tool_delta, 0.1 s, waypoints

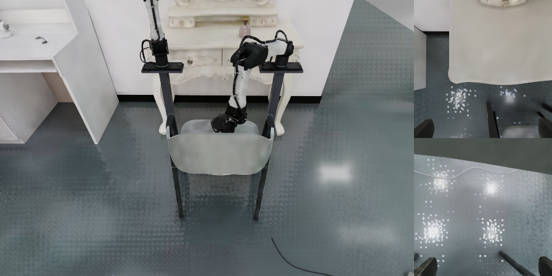R 40 810 676, -22 68 -70, -97 -25 6, 93. L -279 277 1428, 2 87 49, 100 0 -4, 94. Camera 597, -2 69 72, 100 3 0

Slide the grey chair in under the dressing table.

R457501496493484517501 L500500500
